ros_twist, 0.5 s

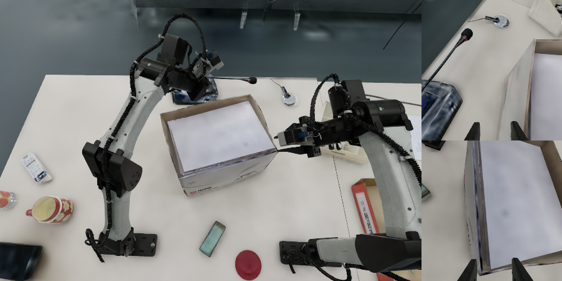R 286 -154 286, 0 74 -68, 95 22 24, 33. L 492 47 243, 30 -67 -68, -87 -48 9, 28. Camera 58 26 835, 38 2 -92, 5 -100 0

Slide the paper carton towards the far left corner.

right_twist: {linear: {x: 0.000, y: -0.001, z: -0.001}, angular: {x: 0.01, y: 0.01, z: 0.00}}
right_gripper: {position: 0.033}
left_twist: {linear: {x: -0.020, y: -0.070, z: 0.009}, angular: {x: -0.04, y: -0.06, z: -0.17}}
left_gripper: {position: 0.028}
